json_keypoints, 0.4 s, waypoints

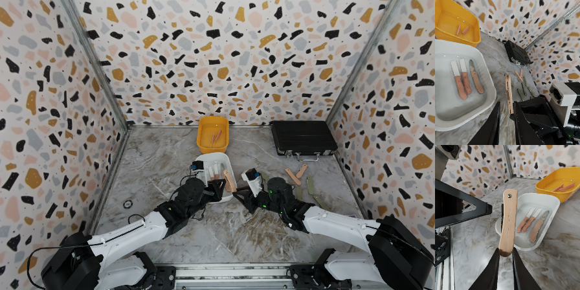R 253 -20 145, 48 78 -41, 74 -60 -29, 21. L 272 43 192, 71 -61 -36, -26 -70 67, 22. Camera -126 67 871, 65 -1 -76, -1 -100 1
{"right": {"points": [196.1, -113.9, 194.3, 238.0, -7.9, 151.4, 268.4, -32.8, 139.4]}, "left": {"points": [186.7, 116.2, 234.7, 266.2, 28.4, 206.0, 277.3, 57.7, 178.0]}}

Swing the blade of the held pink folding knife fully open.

{"right": {"points": [197.6, -111.3, 202.8, 251.3, -11.2, 162.9, 266.1, -23.4, 157.2]}, "left": {"points": [188.9, 112.8, 241.0, 267.3, 22.8, 216.7, 279.7, 51.1, 188.2]}}
